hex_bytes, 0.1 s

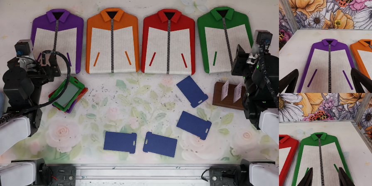R 318 737 376, 8 38 92, 100 -1 -8, 44. L -324 749 366, -7 31 95, 100 2 7, 91. Camera 872, -1 95 30, 100 1 0

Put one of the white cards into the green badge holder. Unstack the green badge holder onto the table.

7CF8037A17F971E812A537C983976F76B77C85B000
